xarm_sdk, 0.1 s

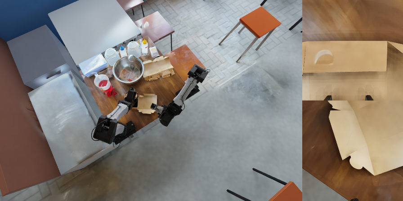R -38 10 63, 38 33 -86, 54 -84 -8, 0. L 165 119 19, 32 -26 -91, -62 -79 1, 36. Camera -205 188 1128, 25 -17 -95, -55 -84 0
right.set_servo_cartesian([-37.6, 10.4, 62.6, -174.8, -29.9, 30.0])
right.set_gripper_position(0)
left.set_servo_cartesian([164.8, 119.5, 18.8, 179.3, -24.5, -37.7])
left.set_gripper_position(320)

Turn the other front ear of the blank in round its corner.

right.set_servo_cartesian([-33.2, 31.6, 45.0, -173.1, -32.1, 28.3])
left.set_servo_cartesian([161.8, 124.3, 13.9, 179.8, -23.3, -37.7])
left.set_gripper_position(319)
